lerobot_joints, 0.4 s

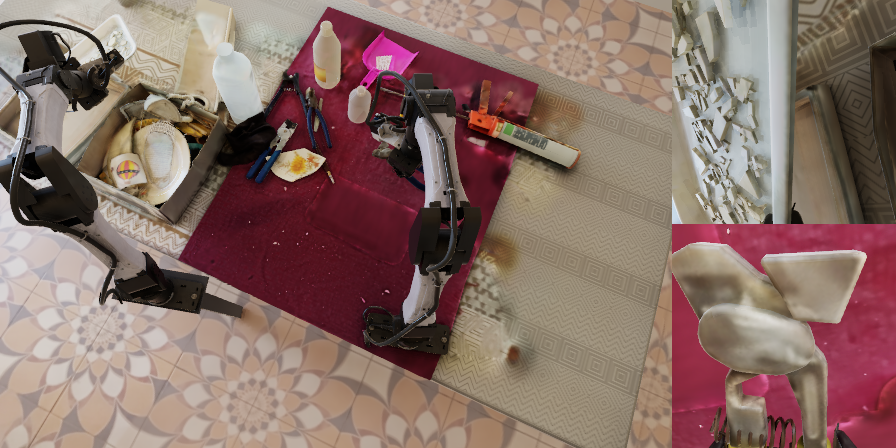R joints 10 116 110 -85 0 -50, 375 -241 148, -1 0 -100, 87 -50 -1, 48. L joints 28 111 95 -38 4 70, 457 547 167, 56 24 -79, -50 -66 -55, 5. Camera -49 -138 1015, 28 4 -96, 17 -99 0
{"right_j1.pos": 10.2, "right_j2.pos": 115.8, "right_j3.pos": 109.7, "right_j4.pos": -84.7, "right_j5.pos": 0.1, "right_j6.pos": -49.6, "right_grip.pos": 52, "left_j1.pos": 28.4, "left_j2.pos": 110.9, "left_j3.pos": 95.5, "left_j4.pos": -37.5, "left_j5.pos": 3.7, "left_j6.pos": 70.0, "left_grip.pos": 6}

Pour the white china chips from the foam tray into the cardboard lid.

{"right_j1.pos": 10.2, "right_j2.pos": 115.8, "right_j3.pos": 109.7, "right_j4.pos": -84.7, "right_j5.pos": 0.1, "right_j6.pos": -49.6, "right_grip.pos": 5, "left_j1.pos": 29.4, "left_j2.pos": 111.3, "left_j3.pos": 95.7, "left_j4.pos": -37.7, "left_j5.pos": 6.0, "left_j6.pos": 69.0, "left_grip.pos": 3}
